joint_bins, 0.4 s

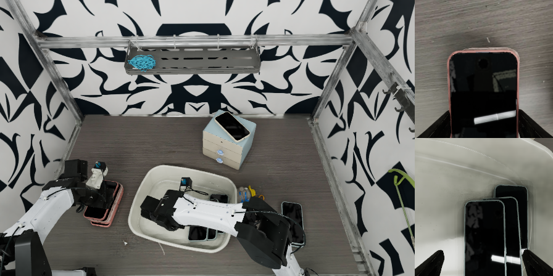R joints 66 117 91 -68 32 70, 231 -2 91, 45 -27 -85, -11 -96 25, 89. L joints 7 80 47 -37 4 16, 293 334 74, 34 -2 -94, -15 -99 -3, 74. Camera -95 -42 910, 62 -1 -78, -1 -100 0

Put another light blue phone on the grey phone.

129 131 126 132 128 129 255 128 131 124 128 129 129 92
